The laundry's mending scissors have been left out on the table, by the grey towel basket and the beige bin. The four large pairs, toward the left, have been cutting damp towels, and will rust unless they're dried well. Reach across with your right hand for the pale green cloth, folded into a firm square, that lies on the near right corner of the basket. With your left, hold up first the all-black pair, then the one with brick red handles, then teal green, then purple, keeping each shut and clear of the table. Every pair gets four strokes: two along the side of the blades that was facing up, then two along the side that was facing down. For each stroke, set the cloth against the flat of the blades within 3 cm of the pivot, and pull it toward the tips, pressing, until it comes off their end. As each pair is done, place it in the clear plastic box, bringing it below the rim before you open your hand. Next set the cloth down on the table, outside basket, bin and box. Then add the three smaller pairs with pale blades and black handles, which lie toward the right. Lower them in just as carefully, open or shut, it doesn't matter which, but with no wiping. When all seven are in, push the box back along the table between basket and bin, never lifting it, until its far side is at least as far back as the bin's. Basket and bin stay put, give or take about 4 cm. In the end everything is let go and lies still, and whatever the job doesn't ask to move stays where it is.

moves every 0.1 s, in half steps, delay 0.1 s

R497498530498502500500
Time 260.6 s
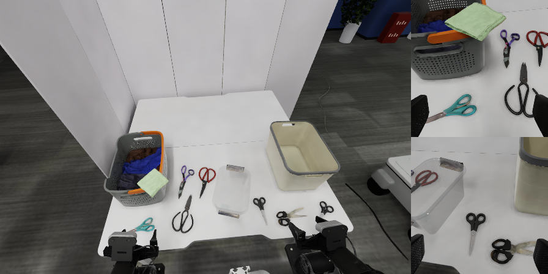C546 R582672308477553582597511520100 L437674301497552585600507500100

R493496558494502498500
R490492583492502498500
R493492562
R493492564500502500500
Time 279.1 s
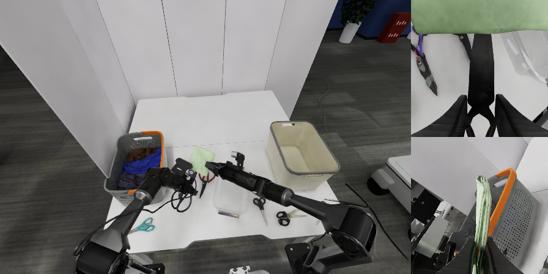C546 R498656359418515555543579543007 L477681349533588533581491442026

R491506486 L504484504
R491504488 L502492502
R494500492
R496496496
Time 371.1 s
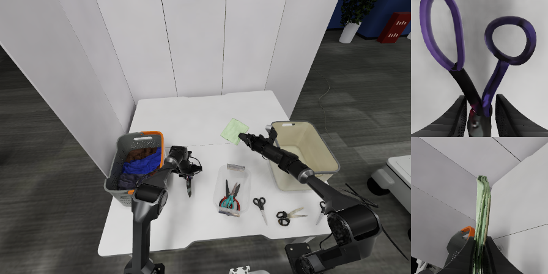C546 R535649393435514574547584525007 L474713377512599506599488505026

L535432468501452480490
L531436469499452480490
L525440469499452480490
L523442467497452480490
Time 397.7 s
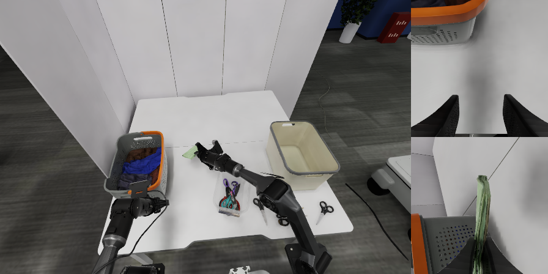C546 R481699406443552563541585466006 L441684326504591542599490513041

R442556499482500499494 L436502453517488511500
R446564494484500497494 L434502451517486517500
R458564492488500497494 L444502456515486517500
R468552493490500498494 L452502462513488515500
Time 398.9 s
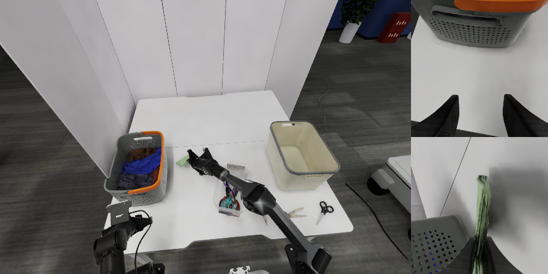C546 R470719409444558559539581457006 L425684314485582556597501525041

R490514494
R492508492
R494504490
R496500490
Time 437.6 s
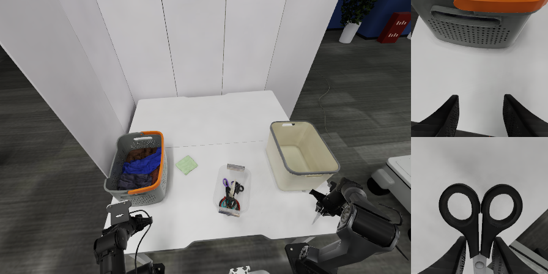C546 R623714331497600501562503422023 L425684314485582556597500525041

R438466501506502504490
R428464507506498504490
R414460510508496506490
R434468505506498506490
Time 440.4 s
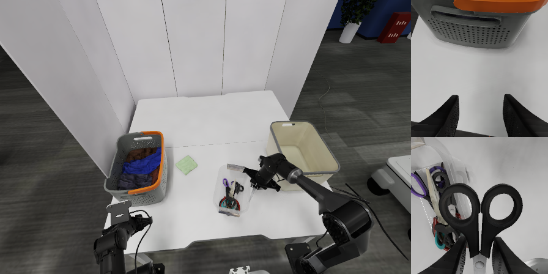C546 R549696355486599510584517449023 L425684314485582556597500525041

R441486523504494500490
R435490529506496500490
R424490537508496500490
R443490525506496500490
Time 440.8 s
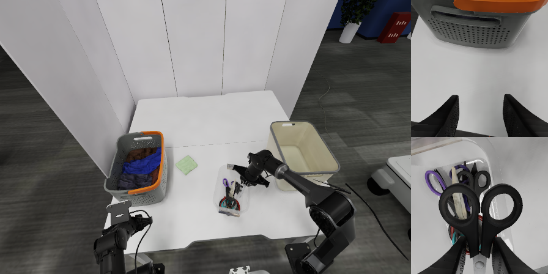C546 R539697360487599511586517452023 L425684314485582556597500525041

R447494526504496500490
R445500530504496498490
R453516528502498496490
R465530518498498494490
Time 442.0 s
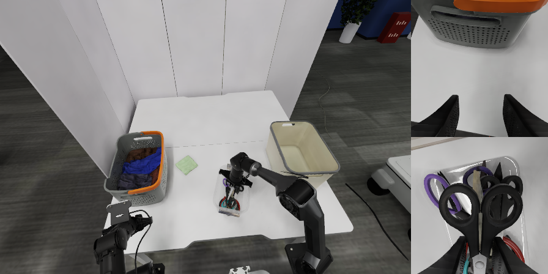C546 R530717365497600502588504452023 L425684314485582556597500525041

R492504502
R492502502500498500490
R490502502
R492502502500498500490
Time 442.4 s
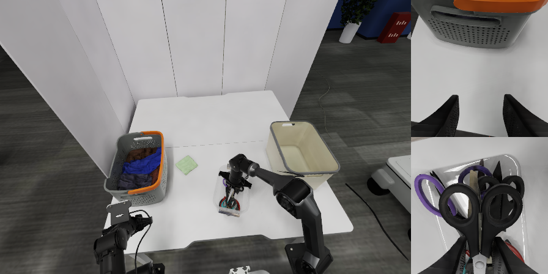C546 R530720365498600500588501452023 L425684314485582556597500525041

R490500502
R490494502
R490488504
R490484504
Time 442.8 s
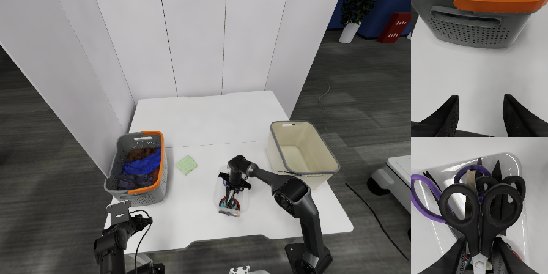C546 R531722365499600499588500452023 L425684314485582556597500525041

R490484504
R492484504
R492484504
R494488502
R496490502
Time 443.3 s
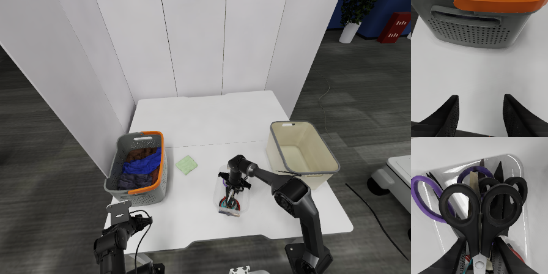C546 R530721365498600500588501452023 L425684314485582556597500525041

R498492500
R498494500
hold
hold
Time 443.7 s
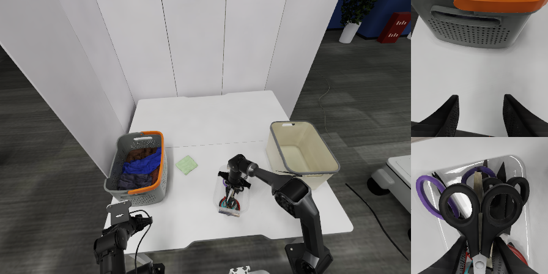C546 R529720366498600501588502452023 L425684314485582556597500525041

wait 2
R500500500498500500514 L523516515502506494500
R500500500498500500507 L543532530503512486500
R502502500 L558542541505516480500
R504506496 L543530532505510486500
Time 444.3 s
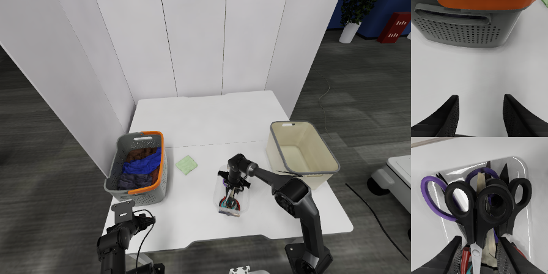C546 R529720366497600501588503453030 L431688317493582556598495518041

R502504496498500498510 L549528530507510484505
R502502496498500498510 L559532529505512482505
R502500498498502498505 L570540533505514480500
R502498500 L553528524505510484500
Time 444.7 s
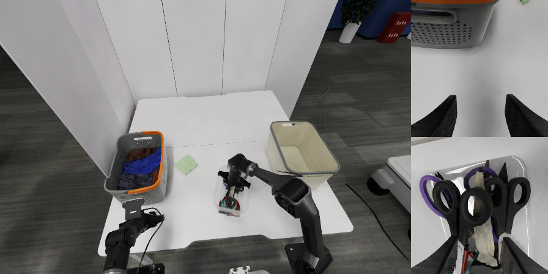C546 R529720366498600501588502453039 L440694322506581558598486510046

R500472500504502504500 L555526520505510484500
R500446502510500508500 L563530517505512484500
R500426502512500509500 L575536519503514482500
R500442500510502508500 L555526516503508486500
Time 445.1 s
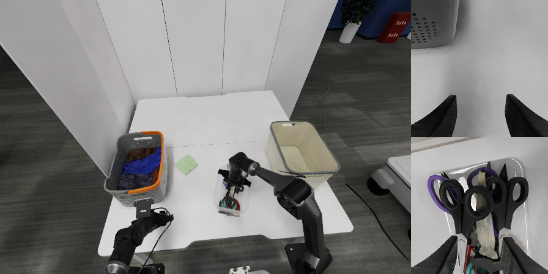C546 R529712366494600505588507453039 L450700325517579559597477502046

R512448493508498506500 L557524511503508486506
R522448489508496504500 L566528507503510486506
R529440487510492504500 L578534505503512484500
R524454491508494504500 L556524503503506488500
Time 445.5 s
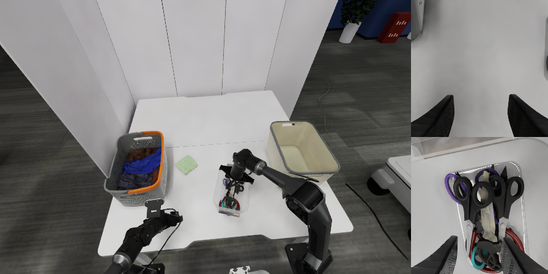C546 R530702365491599511589513456039 L461705326527577558595470495051

R542470488508490500506 L556522503505506488500
R561480481506486496506 L566524499508508490500
R575482475508482496500 L576530497507510488500
R555486488508486498500 L554520500506506490500
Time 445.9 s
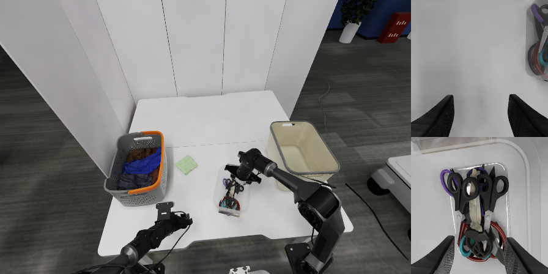C546 R538697361490599512592514463045 L472710326535574558593465489051

R556486490510486498505 L556516500507506488507
R561486485512486495505 L568518497512508489507
R571484481514482495500 L584522494515512487500
R554488488512486497500 L558514499514506491500
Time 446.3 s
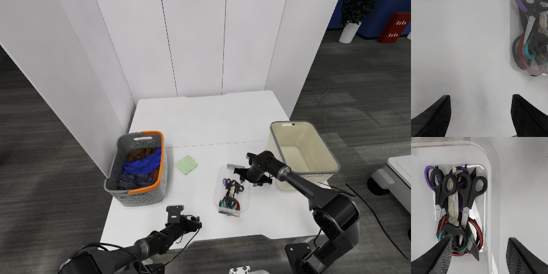C546 R548694357490598516595514472049 L483715325541570558591461484057

R554488488512486497505 L558510501518500489505
R561488483514486495505 L568512501521500487505
R573486477516484493500 L578514503525498487500
R553490486514488495500 L556504505519496487500
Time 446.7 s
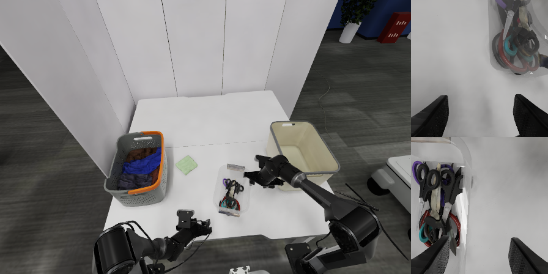C546 R557691353490597520597514480054 L494719324545563564589460477062

R553490486516488495506 L556502509519494485500
R563490479518486493506 L563508511521492485500
R573488475520484493500 L571510511523492483500
R577486473522484491505 L568510509519492485500
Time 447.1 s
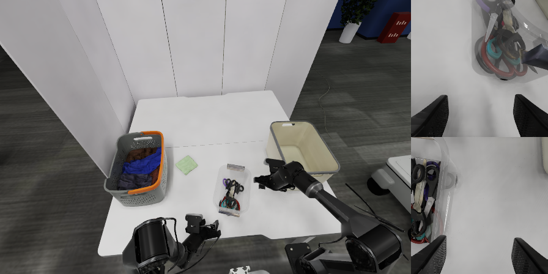C546 R567689348491596527599512489059 L504722325546553571587457476062

R575488471522484489505 L562512505514494489500
R567490473522486489500 L556514501510496492500
R549492482518490491500 L540510500506498496500
R539494486516494491506 L534506500
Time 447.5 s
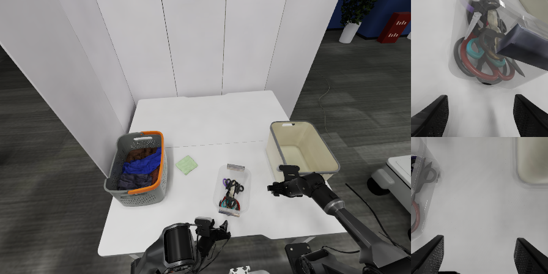C546 R578687342493593536600508498064 L513725326546547575586455475062

R536494488516496491506 L528506501
R536496490514496491500 L528506499
R532496493512496493500 L524506497
R526498495512496493500 L520506497
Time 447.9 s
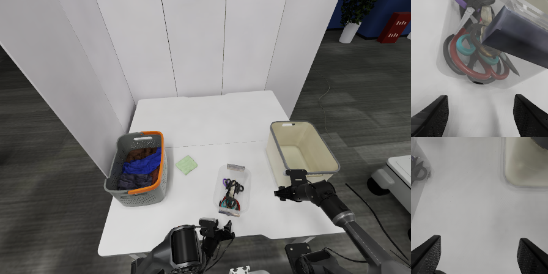C546 R583686340495591542600504501069 L517726326546546576586454476062

R520498495510498496500 L518506497
R518498497510498498500 L516506495
R518498497508498496500 L516506495
R516498497508498496500 L516506495
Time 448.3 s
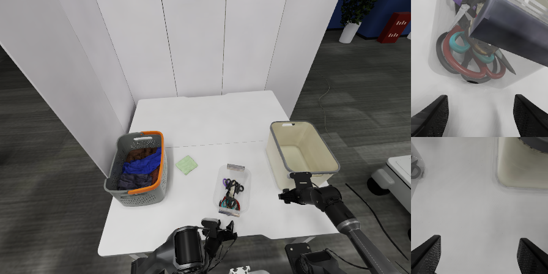C546 R587686338497589545600502503069 L519727326546545576585454475062

R512498499508500498500 L514506495
R508500502 L510504496
R504500506 L506502496
R502500506 L504500496
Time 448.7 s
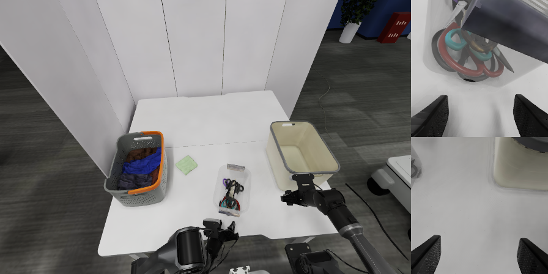C546 R588685337498588547600501504069 L520728326546545576585454475062

R502500506 L504500496
R502500506 L504500498
R502500506
hold
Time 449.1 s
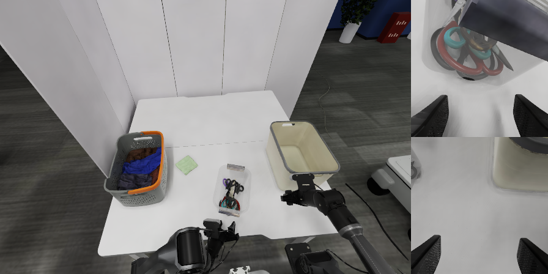C546 R588685338498588548600501503069 L520728326546546576586455475062

hold
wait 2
L503498514
L505498528
L508500538
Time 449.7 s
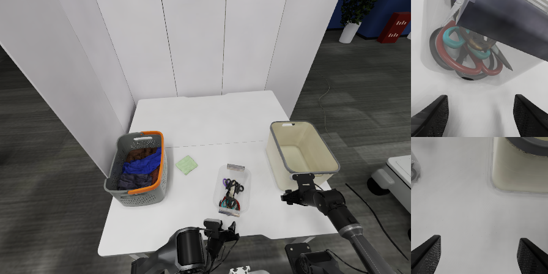C546 R588685338498588548600501503069 L521728327546546576586455476062

L510500538
L512500536
L512502538500500500500
L514504555500498500500
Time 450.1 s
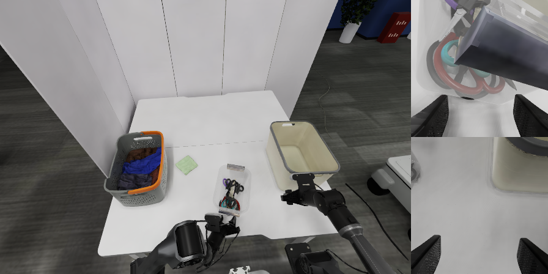C546 R588685338498588548600501503069 L523728333546545576586454476062

L517504571500494500500
L515500573502492500500
L514496579502492500500
L514496585502492500500
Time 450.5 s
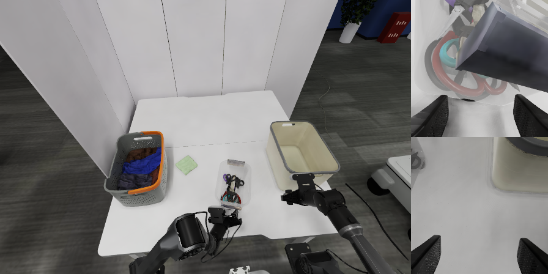C546 R588685338498588548600501503069 L526729343543547577587454479062

L509496578502492500500
L510494582504492498500
L512496586502492498500
L509496578502492500500
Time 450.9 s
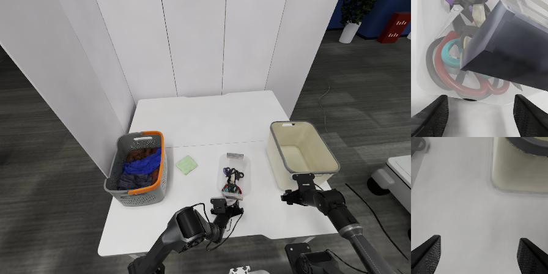C546 R588685338498588548600501503069 L529730355540547579587454483062

L508494582502492500500
L506494588504492500500
L504494580504492500500
L500494586504490498500
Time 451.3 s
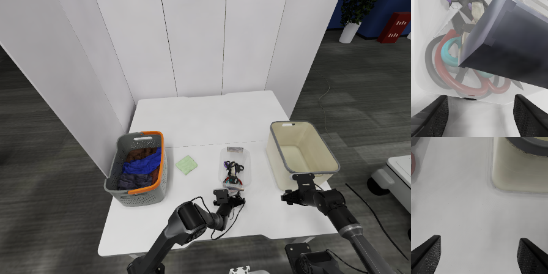C546 R588685338498588548600501503069 L532730367538547580588455485062

L500494590502488498500
L498494582502490498500
L496492586502488500500
L494494592502488500500
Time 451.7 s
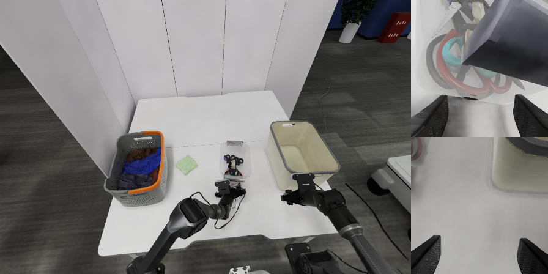C546 R588685338498588548600501503069 L534730378535547581588455488062

L494492584502488500500
L492494586502486500500
L492496592502484498500
L492494582502484498500
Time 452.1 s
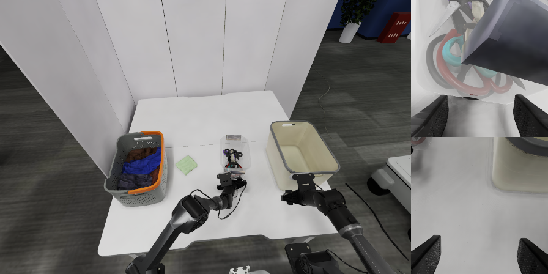C546 R588685338498588548600501503069 L536730390531547583589455492062

L483496577502488500500
L479498571502492500500
L479498561502494500500
L476498553
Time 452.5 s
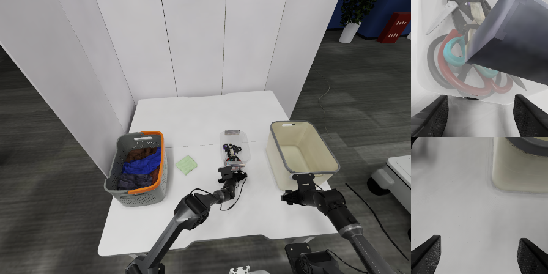C546 R588685338498588548600501503069 L537730400529546584589454494062

L477500533
L479498521
L482496491
L483494467
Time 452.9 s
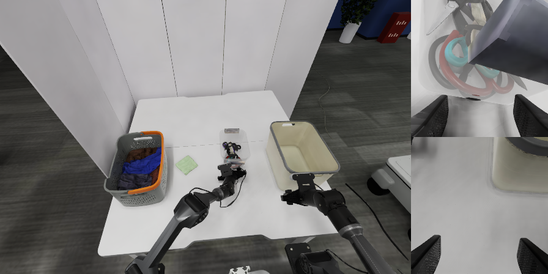C546 R588685338498588548600501503069 L536730402528546584589455495062

L486486445
L497476434
L503472438
L504440446
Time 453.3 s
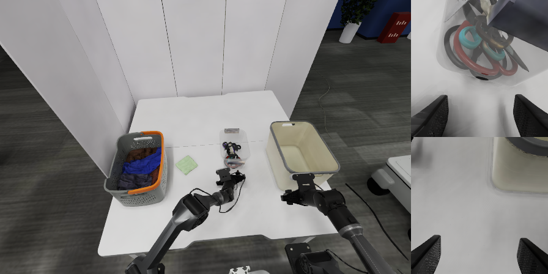C546 R588685338498588548600501503069 L534730392526548584589455497062

L500414450
L497426470
L495454488
L492482498
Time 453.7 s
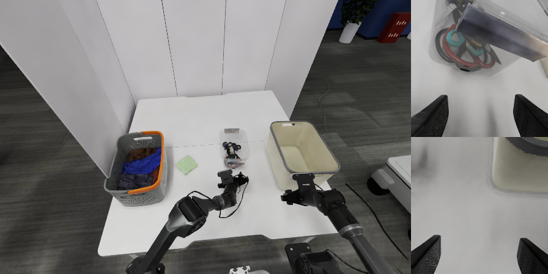C546 R588685338498588548600501503069 L535719386528546584589454496062

L492494500
L492492502
L494490502
L496490502
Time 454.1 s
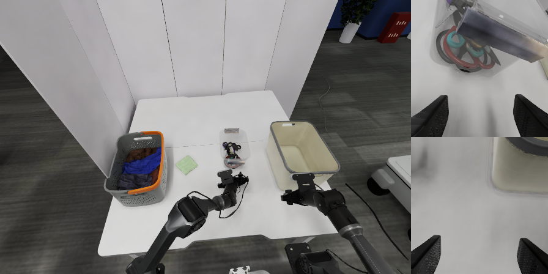C546 R588685338498588548600501503069 L534719385527547584589455497062

L496492502
L498496502
hold
hold
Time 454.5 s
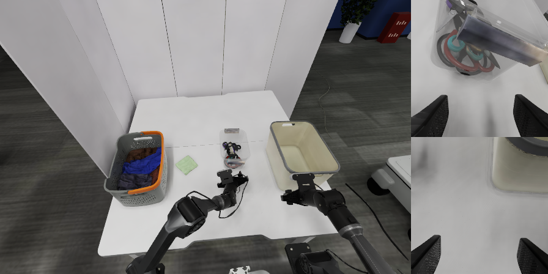C546 R588685338498588548600501503069 L534718386526546585589454497062

hold
hold
hold
hold
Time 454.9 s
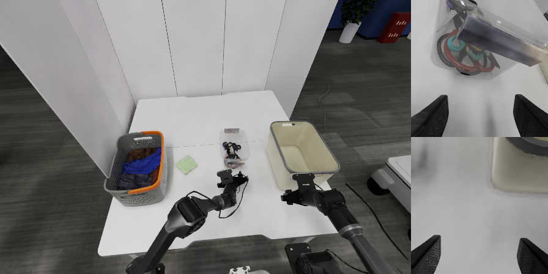C546 R588685338498588548600501503069 L534718386526546585589454497062

hold
hold
hold
hold
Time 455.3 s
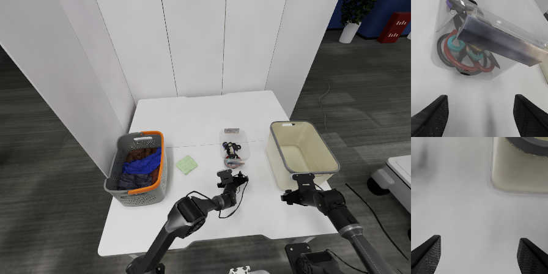C546 R588685338498588548600501503069 L534718386526546585589454497062

hold
hold
hold
hold
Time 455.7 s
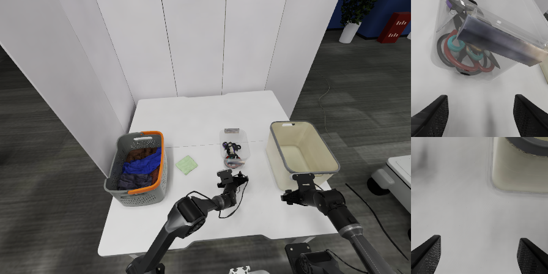C546 R588685338498588548600501503069 L534718386526546585589454497062

done
